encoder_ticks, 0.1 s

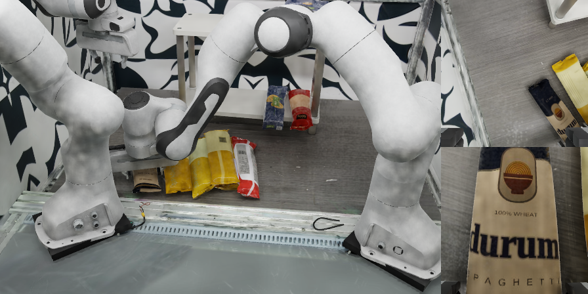R joints 8 51 16 -96 -45 146 134, 192 288 27, 23 7 -97, 31 -95 0, 78. L joints 19 -30 39 -152 23 126 53, 384 419 292, 1 0 -100, -30 -96 -1, 77. Camera -879 -59 826, 84 9 -54, 11 -99 0
2135,2626,2228,956,1537,3714,3572,78,2265,1707,2489,316,2306,3486,2645,77

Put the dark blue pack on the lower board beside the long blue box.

2144,2639,2222,972,1535,3712,3578,78,2265,1707,2489,316,2306,3486,2645,78
